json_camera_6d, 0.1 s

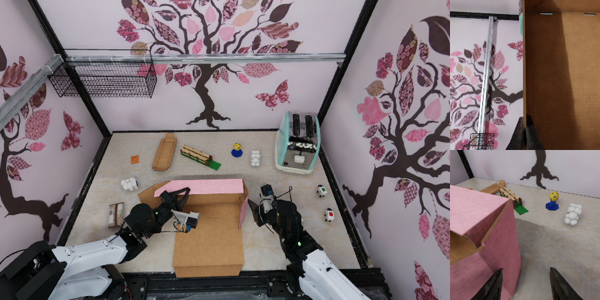R 115 183 822, -46 -39 80, 88 -35 33, 51. L -134 147 789, 63 -56 54, 0 70 72, 3. Camera 879, 0 -65 -76
{"right": {"position": [0.115, 0.183, 0.822], "rotation": [-0.147, -0.853, -0.501, 0.878, -0.346, 0.330], "gripper": 0.051}, "left": {"position": [-0.134, 0.147, 0.789], "rotation": [0.778, 0.452, -0.437, -0.001, 0.696, 0.719], "gripper": 0.003}}

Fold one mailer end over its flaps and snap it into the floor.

{"right": {"position": [0.090, 0.194, 0.812], "rotation": [-0.195, -0.838, -0.510, 0.806, -0.434, 0.404], "gripper": 0.052}, "left": {"position": [-0.132, 0.168, 0.807], "rotation": [0.768, 0.458, -0.446, -0.063, 0.748, 0.660], "gripper": 0.000}}
